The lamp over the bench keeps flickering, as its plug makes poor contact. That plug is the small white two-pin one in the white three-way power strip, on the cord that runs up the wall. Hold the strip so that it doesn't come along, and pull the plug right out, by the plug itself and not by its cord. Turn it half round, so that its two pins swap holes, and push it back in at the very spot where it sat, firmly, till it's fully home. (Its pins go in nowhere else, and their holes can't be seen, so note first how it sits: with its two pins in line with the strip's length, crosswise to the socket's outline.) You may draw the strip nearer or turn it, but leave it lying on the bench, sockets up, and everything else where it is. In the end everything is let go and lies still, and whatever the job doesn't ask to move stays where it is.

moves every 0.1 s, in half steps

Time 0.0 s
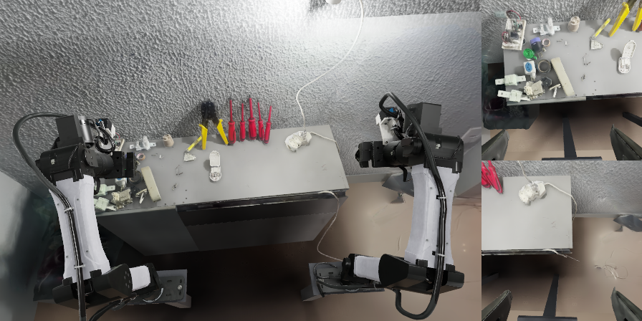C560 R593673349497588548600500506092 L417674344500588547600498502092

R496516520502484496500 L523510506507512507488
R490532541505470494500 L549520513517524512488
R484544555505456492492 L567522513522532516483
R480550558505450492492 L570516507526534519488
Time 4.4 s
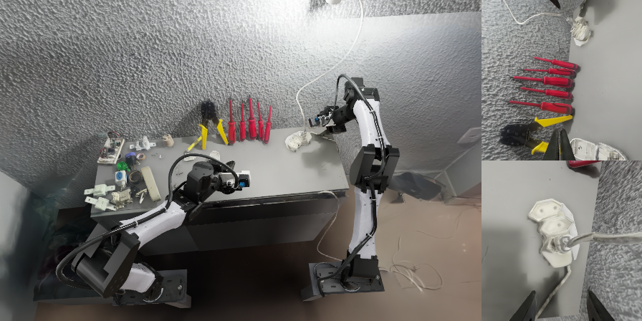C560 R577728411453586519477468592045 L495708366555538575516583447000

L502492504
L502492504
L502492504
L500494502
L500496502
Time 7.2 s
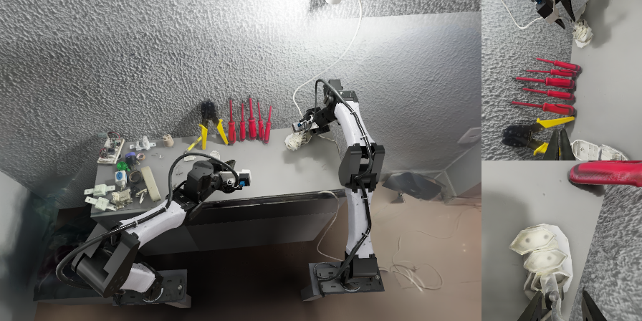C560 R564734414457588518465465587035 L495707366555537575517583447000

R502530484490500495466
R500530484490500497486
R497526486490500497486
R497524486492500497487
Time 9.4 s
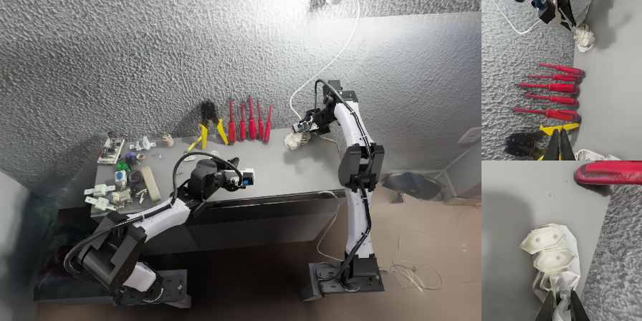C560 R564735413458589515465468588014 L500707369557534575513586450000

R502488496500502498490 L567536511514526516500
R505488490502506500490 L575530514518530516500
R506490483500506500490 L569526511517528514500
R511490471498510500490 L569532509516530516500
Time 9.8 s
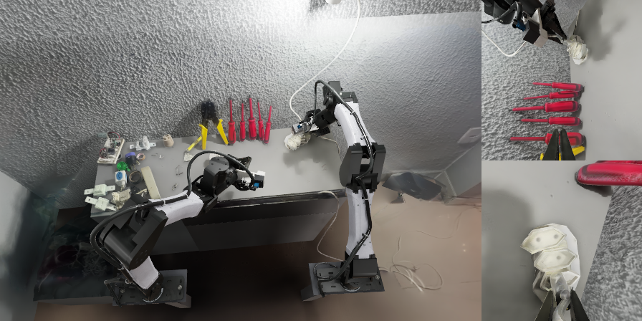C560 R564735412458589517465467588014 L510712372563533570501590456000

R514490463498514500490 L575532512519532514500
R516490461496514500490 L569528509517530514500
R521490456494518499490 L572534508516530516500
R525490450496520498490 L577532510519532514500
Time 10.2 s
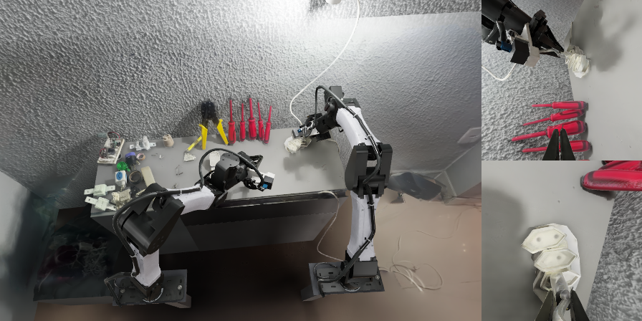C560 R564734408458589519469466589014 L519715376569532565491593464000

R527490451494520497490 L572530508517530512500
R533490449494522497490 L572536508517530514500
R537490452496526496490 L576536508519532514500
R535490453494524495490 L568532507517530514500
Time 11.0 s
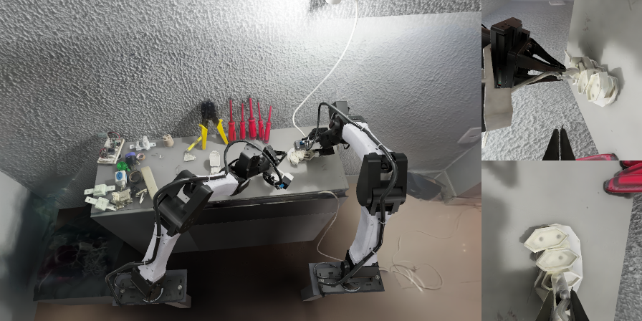C560 R566734392460589524482467593014 L544723384581531550471595488000

R538488466498524496490 L564544505516530516500
R538488466496522496490 L562542504517530514500
R535488475498518496490 L543536494511522509500
R532492487498514496490 L535536494505516507500
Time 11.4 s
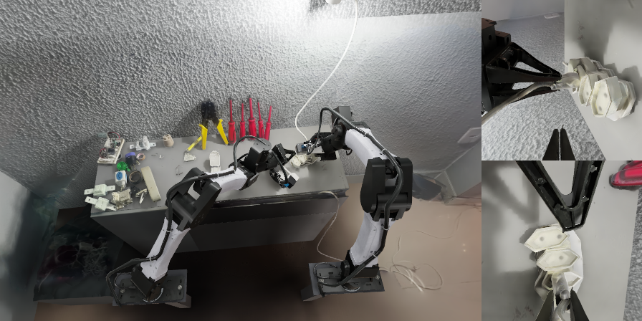C560 R568734388462589525487468594013 L552727386584532543465594499000

R527494493498512496490 L533534495502512504500
R527496495498512496490 L532536497500510504500
R527496495500512498490 L526540497498508504500
R527498493498510498490 L523538494498508504500
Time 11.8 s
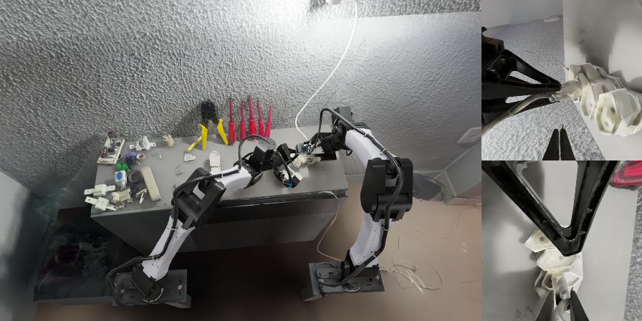C560 R568734388462589526487467594013 L556729387585532542464593501000

R527500493498510498490 L521536494498508504500
R527500493498510496490 L519532496498506502500
R527502493496510496490 L519534494498506502500
R527504493496510496490 L519536494498506504500
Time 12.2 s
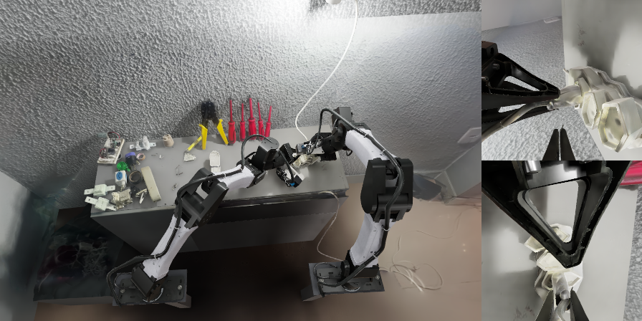C560 R568734388462589526487467594013 L559730388585532541464593503000

R527502493496510496490 L513534493496506504500
R527502493496510496490 L509528493496506504500
R527502493496510496490 L505526492496504502500
R527502495498510498490 L503526490
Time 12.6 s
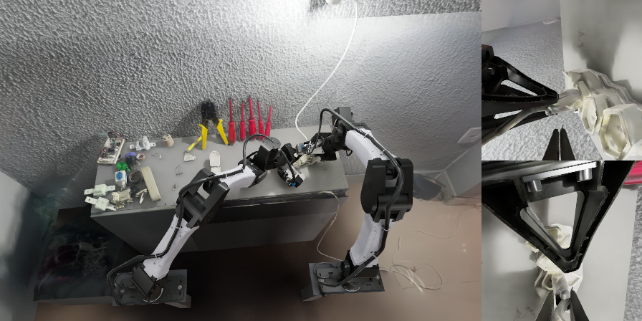C560 R568734388462589526488467594013 L560730389585533541463593503000

R525502495498510496490 L503528490
R523502494498508496490 L503528490
R516502498499504494490 L503526490
R514502497499504494490 L503516492
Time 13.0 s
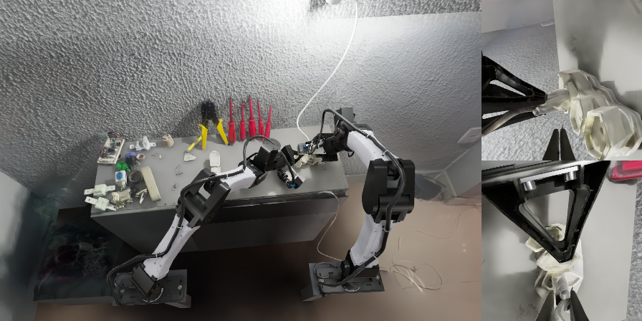C560 R569734388462588527491467594013 L560733388585534539462593502000

R514502499 L501506494
R512502499
R510502499 L498504498
R508502499 L498504498
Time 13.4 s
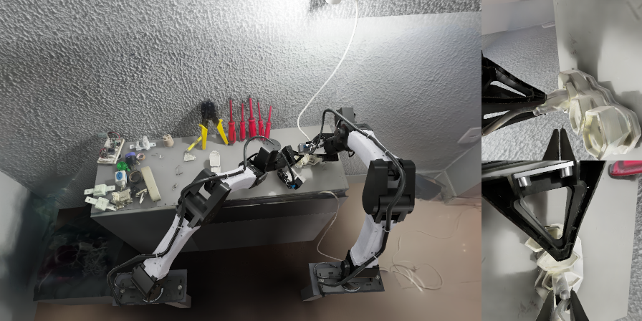C560 R570734387463589527491468594013 L561733388586533539463593502000

R506502501 L498504500
R504502500 L498504500
R504502500 L498504500
R504502500 L498504500
L498504500
L498504500
L498504500
L502514502
L508524505
L508534505
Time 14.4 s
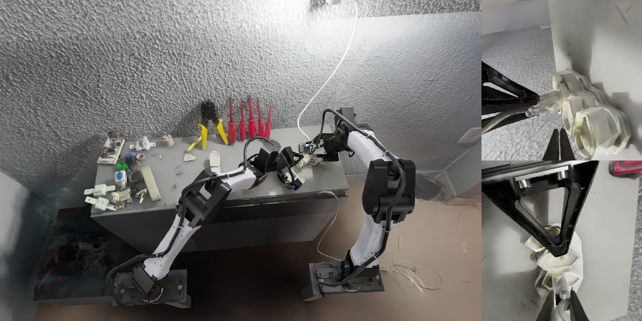C560 R570734387464589527491468594013 L561737387586535538462592502000

L509530507
R502500500500498500520 L509520507
R500500500500498500520 L507526507
R498500502500498502515 L504532504
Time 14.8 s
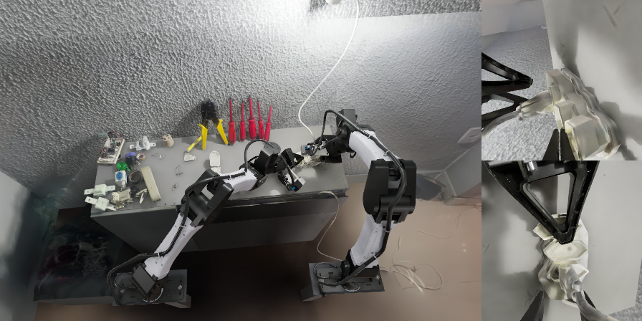C560 R575736386470592526492471595032 L562738388587532538464593503000

R477488510505494511500 L502532504
R469488509497488512500 L500530502
R465492506489482511500 L500530502
R467492513485480510500 L500530504498498504500
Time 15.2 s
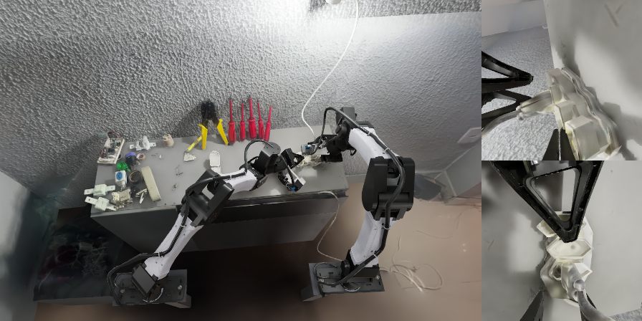C560 R575737386471594519490477597032 L562738388587531538465593504000

R465496512483478510500 L500530502497498506500
R463496512483478510500 L500530502495498506500
R461496512485476510500 L498530502495498506500
R461494512493482511500 L496528502497498506500
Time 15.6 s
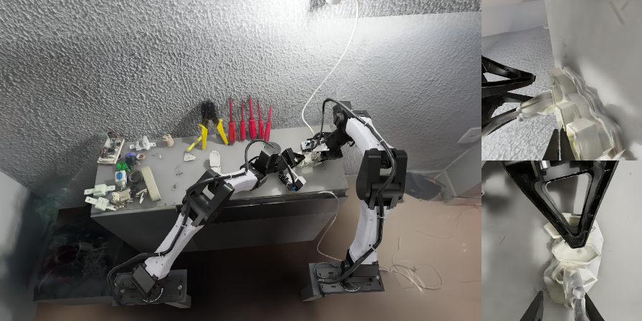C560 R575738386470595504483490598032 L563738388587530538465594505000

R461492512501486512500 L496526500498498504500
R463486510505490513468 L496526500496498504500
R465484510505492513468 L494528497495498506500
R465486508503492512487 L492526501495498506500
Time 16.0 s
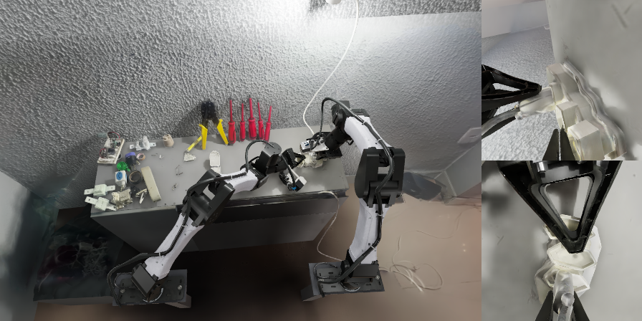C560 R574738386470595503481491598014 L563738388588530538466594505000

R465486508503492512487 L492526501495498506500
R465486508503494512487 L492524501495498506500
R467486507505494513490 L492524501495498506500
R467486507505496513490 L492524499495498506500
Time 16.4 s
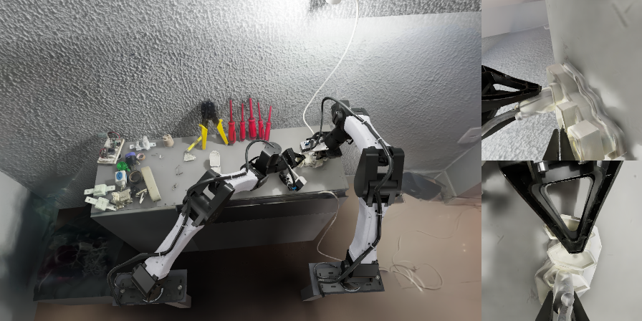C560 R574738386470595502480492598014 L563738388587530538466594505000

R469486505503496512490 L492524499497498506500
R469488505503496510490 L492524499498498504500
R472488503503498510490 L492524499495498506500
R476488501503500510490 L492526497495500506500
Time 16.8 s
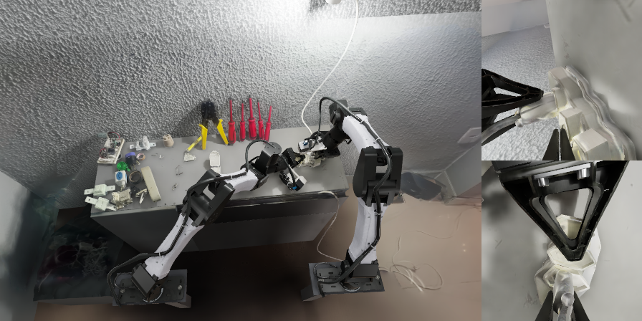C560 R573738387469595502478490597014 L563738389587530539466594505000

R484488500501500508490 L492526497495500506500
R486488501501502508490 L492526497496500504500
R488490501501500508490 L492526495495500506500
R490490501501500506490 L492526495495500506500
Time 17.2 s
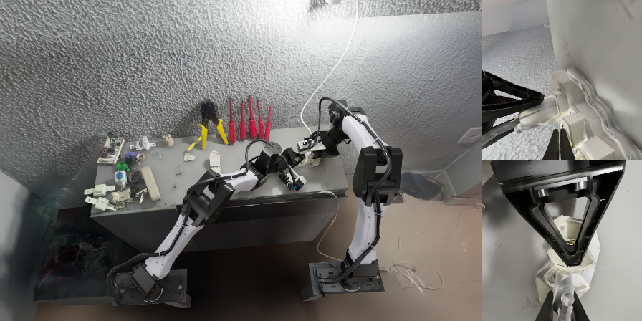C560 R571738387467594502478490597014 L563738389587530539466594505000

R496492502 L492526495495500506500
R498492502 L492526495495500506500
R498492502 L492526495495500506500
R498492502 L492526495495500506500
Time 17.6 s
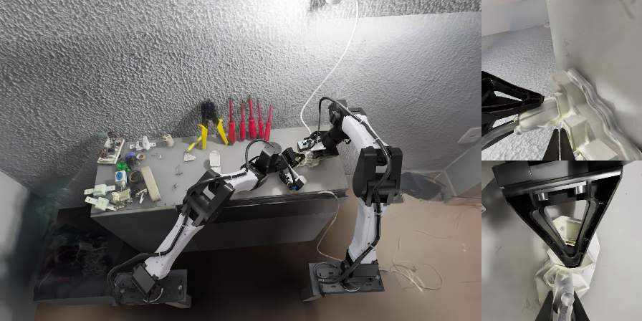C560 R571738387466594502478490597014 L563738389587530539466594505000

R500494502 L492526495495500506500
R500494502 L492528495495500506500
R506498501 L494526495496500504500
R536510500499506486490 L494526495496500504500
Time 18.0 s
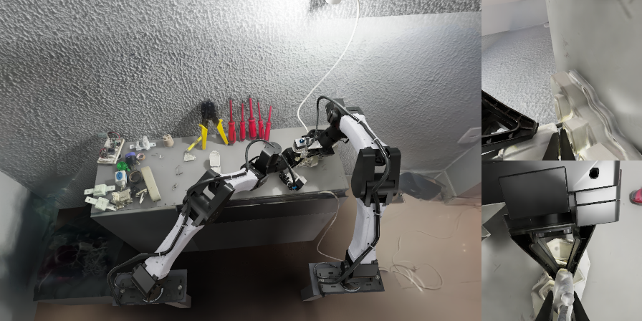C560 R564735387457590502477486596014 L563738389587530539465594505000

R544516501500506480490 L494526495496500504500
R546516501498506480490 L494524495496500504500
R544516499498506480490 L495526493496500504500
R542516500500504480490 L494526495496500504500
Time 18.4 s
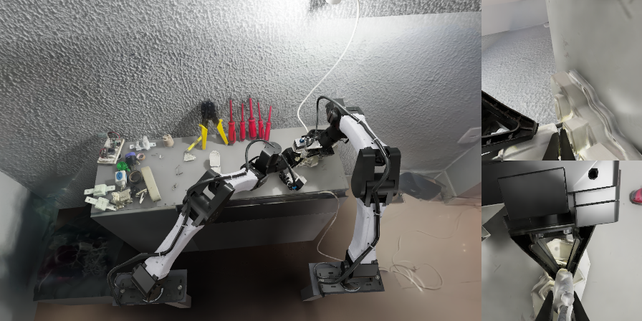C560 R564735387457590502477487596014 L563738389587530539465594505000

R538514500500504482490 L494526495496500504500
R534514498498504484490 L495526493496500504500
R524510497499502488490 L494526495496500504500
R514506497499500492490 L494526495496500504500
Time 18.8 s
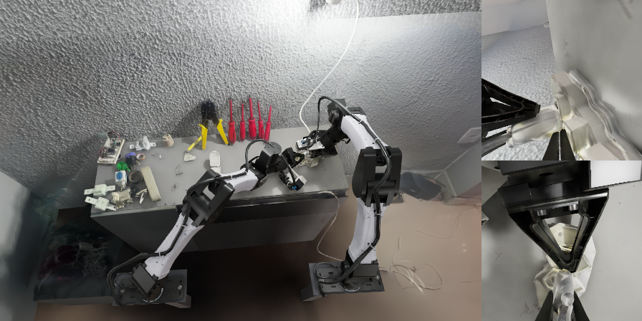C560 R569737387464593502478489597014 L563738389587530539465594505000

R506504497 L494526495496500504500
L494526495496500504500
L494526495496500504500
L494526495496500504500
L494518495496500504500
L494510495496500504500
L492502495496500504500
L492494495
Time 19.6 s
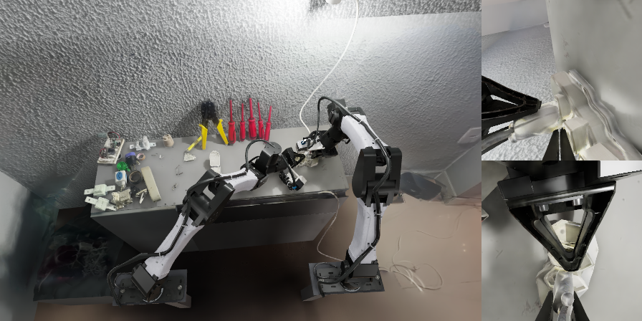C560 R569737387465594502477489597014 L563738389587530539465594505000

L486492497
L480490498
L478492500
L476494499
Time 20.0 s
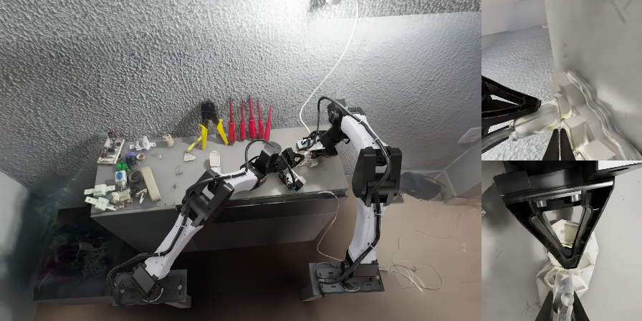C560 R569737387465594502477489597014 L562738388587532539464593504000

L480500498
L482506500
L484512500
L484518500
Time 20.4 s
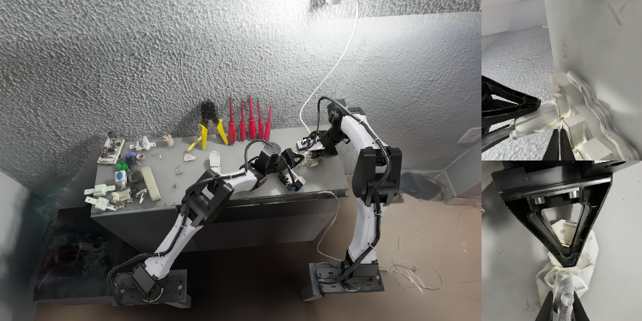C560 R569737387465594502477489597014 L562738388587531539465593504000

L484522500
L484526500
L484526500
L484526500
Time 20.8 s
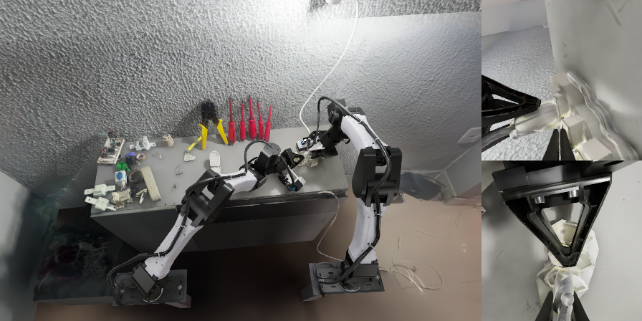C560 R569737387465594502477489597014 L562738388587530539465594505000

L484526500
L484524500
R500498502502500500517 L484524500
R500498502502500500517 L484524500
R498498502500500500514 L484526500
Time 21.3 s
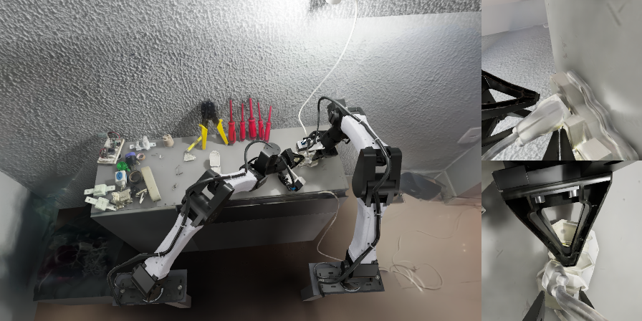C560 R569737387465594502477489597029 L562738388587530539465594505000

L484524500
L486524501495502506500
L486524503495502506500
L486524501
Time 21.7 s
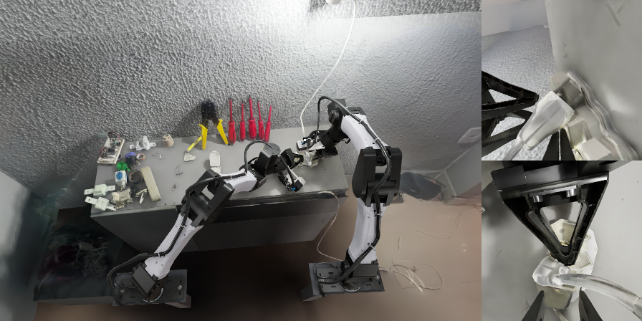C560 R569737387465594502477489597030 L562738388587530539465594505000

L486524503
L486524503
L486524503
L486524503
L486524501
L486524501496502504500
L486524501
L486524503495502506500
L486524503495500506500
L486524503
L486524503
L486524503496500504500
R503498494496514496500 L486524503
R505496488491528489500 L486524501495500506500
R508492485486542482506 L486524501495500506500
R508488479484548478506 L486524503496500504500
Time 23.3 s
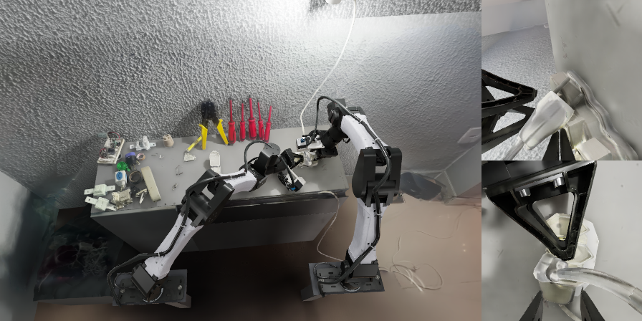C560 R571737386470595502489495599034 L562738388587530539465594505000

R503486474484548476506 L486524503
R503484474486550476500 L486524501495500506500
R503490474485552474500 L486524501495500506500
R503494472485552474500 L486524503496500504500
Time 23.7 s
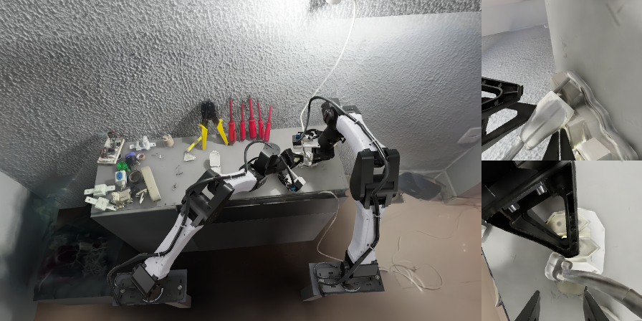C560 R571735383481598499512503599038 L562738388587530539465594505000

R498498478485552474500 L486524503496500504500
R495500485487552474500 L486524503495500506500
R490500497489552475500 L486524503495500506500
R489508507489552475500 L486524503496500504500
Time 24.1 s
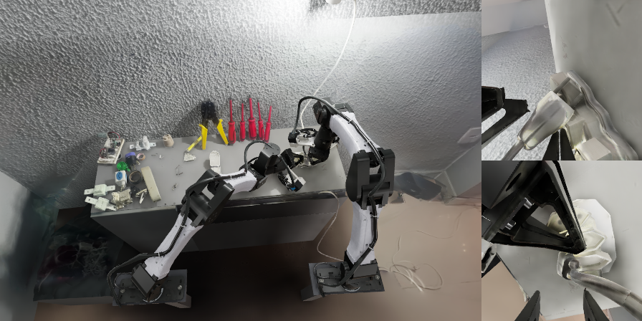C560 R569733380492600495535507593038 L562738388587530539465594505000

R487522509488544479500 L486524503
R489530507490534483500 L486524503495500506500
R489528505493522487500 L486524503495500506500
R487524507495512491500 L486524503
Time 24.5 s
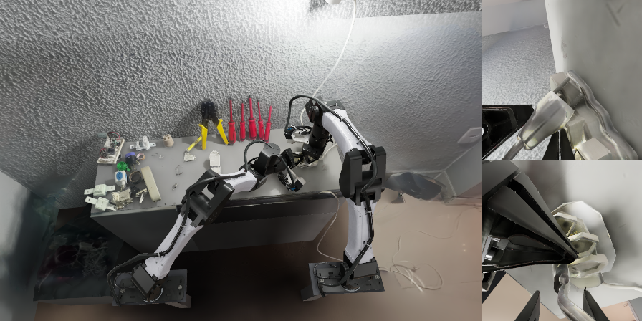C560 R567734382498600492549508587038 L562738388587530539465594505000

R489520505497506494500 L486524503
R487524505496504496500 L486524503
R487524505496502496500 L486524503
R488522503 L486524503496500504500
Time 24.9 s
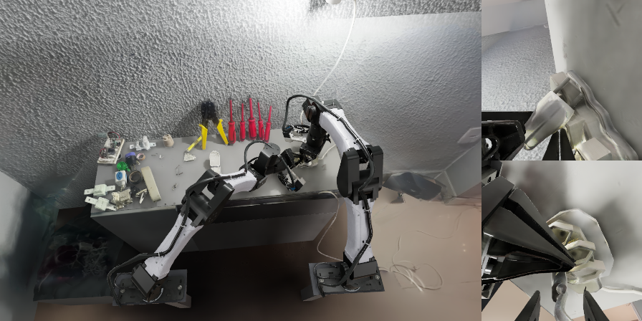C560 R565735383498600492551508586038 L562738388587530539465594505000

R492522499494500495500 L486524503
R494520497494500495500 L486524501495500506500
R496520500 L486524503495500506500
R496518498 L486524503496500504500
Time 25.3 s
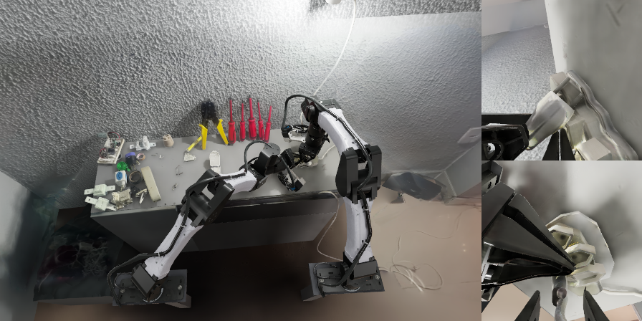C560 R565735383498600492551508586038 L562738388587530539465594505000

R496518498 L486524503496500504500
R498516496 L486524501495500506500
R500510498 L486524501495500506500
R500504500 L486524503496500504500
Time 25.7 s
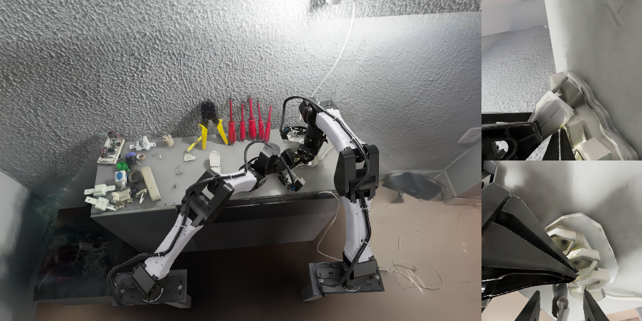C560 R564737383500600490551509585038 L562738388587530539465594505000

L486524503496500504500
L486524503495500506500
L486524501495500506500
L486524503496500504500
L486524503496500504500
R498500500502500500492 L486524503495500506500
